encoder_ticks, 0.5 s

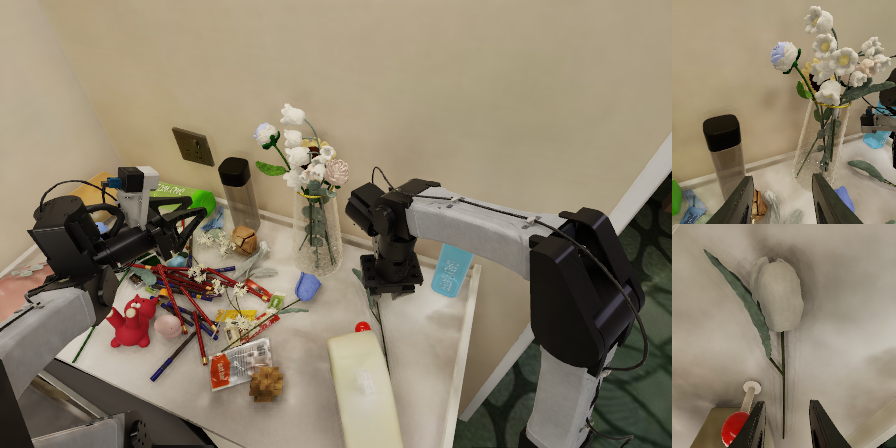R joints 38 107 84 -65 0 32, 278 -90 83, 2 2 -100, 10 -100 -2, 32. L joints 14 67 33 27 56 2, 344 249 248, 73 -68 -7, -67 -73 7, 44. Camera -119 1 704, 68 0 -73, 1 -100 0
2479,3267,3001,1309,2044,2418,32,2202,2811,2420,2360,2690,2067,44

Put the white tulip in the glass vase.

2484,3291,3028,1296,2031,2429,32,2226,2824,2449,2356,2738,2089,44
